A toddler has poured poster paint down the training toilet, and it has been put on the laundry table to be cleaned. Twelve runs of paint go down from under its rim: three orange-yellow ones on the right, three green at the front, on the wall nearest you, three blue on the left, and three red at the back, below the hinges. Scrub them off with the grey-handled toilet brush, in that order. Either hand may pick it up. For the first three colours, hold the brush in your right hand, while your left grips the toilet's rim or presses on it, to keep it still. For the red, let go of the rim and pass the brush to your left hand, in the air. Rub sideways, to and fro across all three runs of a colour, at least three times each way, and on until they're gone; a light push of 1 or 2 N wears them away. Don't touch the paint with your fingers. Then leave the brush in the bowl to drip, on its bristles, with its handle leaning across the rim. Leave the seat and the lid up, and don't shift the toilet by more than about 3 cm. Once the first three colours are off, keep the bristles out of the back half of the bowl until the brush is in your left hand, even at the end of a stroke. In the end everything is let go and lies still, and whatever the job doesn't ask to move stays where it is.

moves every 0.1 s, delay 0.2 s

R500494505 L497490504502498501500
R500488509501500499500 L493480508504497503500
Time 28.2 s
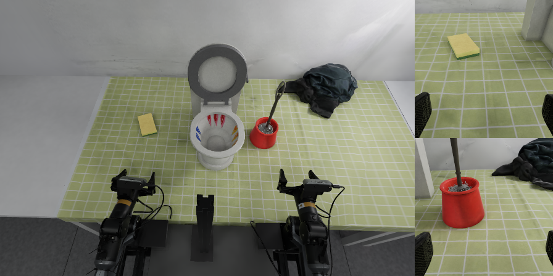C558 R584696340504524597600500496100 L440701340510533594599501489100

R499477520503499498487 L491459516509496505488
R498466530505498497487 L491441524514496507488
R497463540507498497483 L497429531517499508483
R496464547507497497490 L503424536518502508489
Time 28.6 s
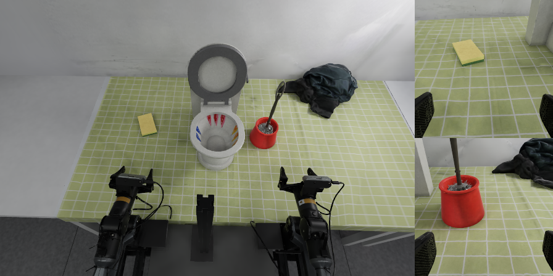C558 R584695343504526596600499497091 L439696342507530595600505491093

R492471553507496498485 L508425540518504509483
R489477556507495498490 L511427543518505510488
R483487558508493499485 L518432547518508510483
R479494558508491500490 L524436549518511509488
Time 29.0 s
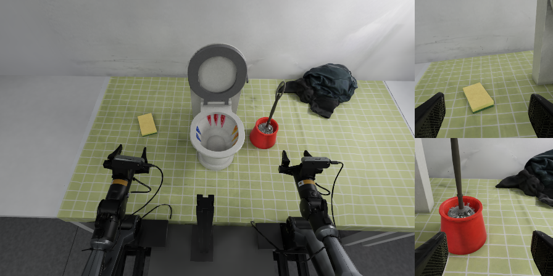C558 R582687360501523597600496500069 L439671355506511599598516492069

R476503555507490501486 L536447551515518508482
R474509552507490502491 L547456551512524506487
R477511541506491503491 L557474548507530505482
R481509531506493503495 L563489545502533504488
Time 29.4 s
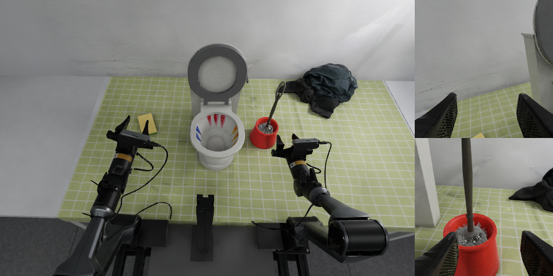C558 R577690375493521598600497508053 L447655369518498598595527484050

R488502518505495502500 L561506536496534502484
R493497510504497501500 L558517529492535501489
R496495505503498500500 L551530520487534501485
R497495504 L547535513485533501490
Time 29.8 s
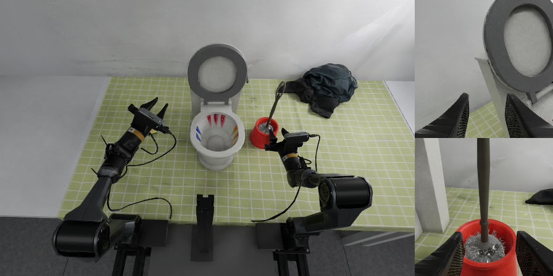C558 R572695384486518597599499514046 L466653384550499586582532452029

R498495503 L539542505481531501488
R498495503 L533546501479529501492
R498496503 L525547495478526501493
R499497502 L519546492478524502500
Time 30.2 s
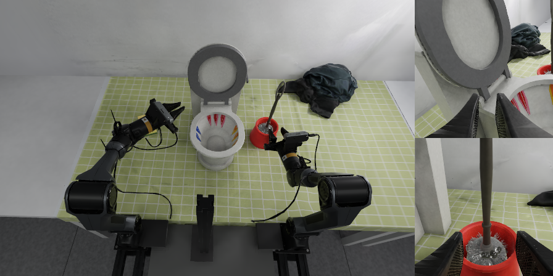C558 R571694385485517597599499515046 L481665388577513562558523422012

L512537492481519501493
L507528493484514501500
L503515496491508500500
L502506498495504500500
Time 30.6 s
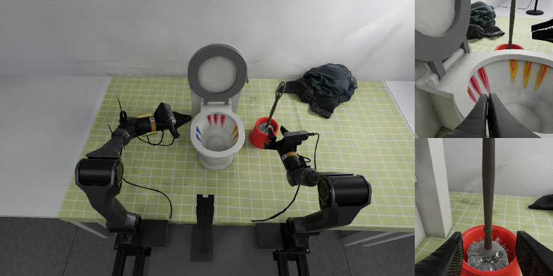C558 R571693385485516598599498516046 L487681385590528534535503406000

hold
hold
hold
hold
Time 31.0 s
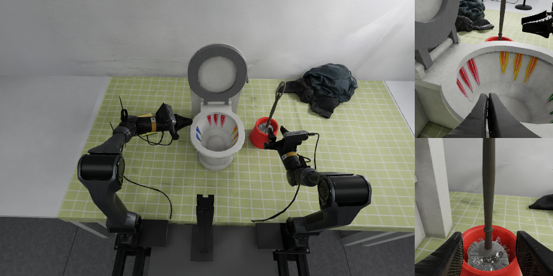C558 R571693385485516598599499516046 L488682384590530531532500405000

hold
hold
hold
hold
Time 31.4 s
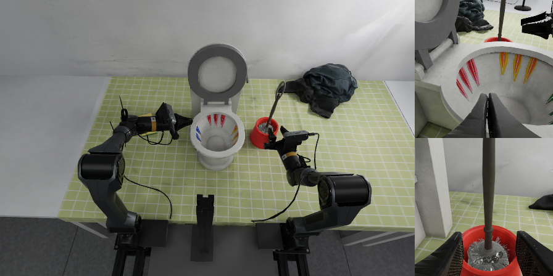C558 R571693385485516598599499516046 L488682385591529530532499405000

hold
R498502512501500501500 L502509499
R496503524503500501500 L505519498
R495504536505500501500 L506526497
R494503542507501501500 L505529498
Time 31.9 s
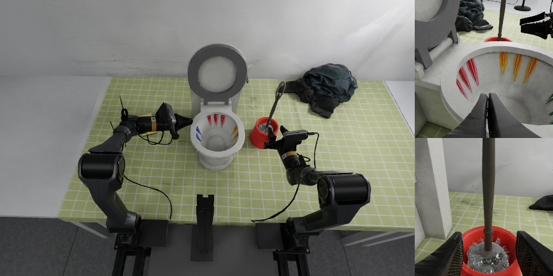C558 R571694387484515598599499516046 L488683385591529530531499405000

R495502541507501501500 L504526499
R495502538506501501500 L502523500
R497502533505501501500 L501516500
R497502531505501500500 L501512500
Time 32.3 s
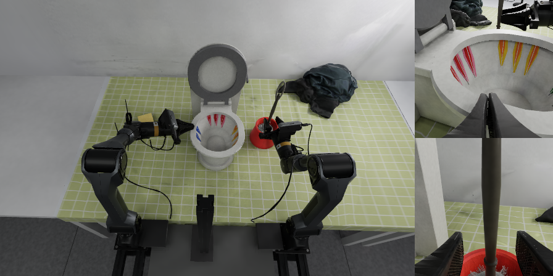C558 R568695401483509598599499517046 L489690384591529529531499405000

R499501519503501500460 L501512498
R500500509502501500460 L501512498
R501500502501501500468 L501512497
R501501501500501500488 L501512497
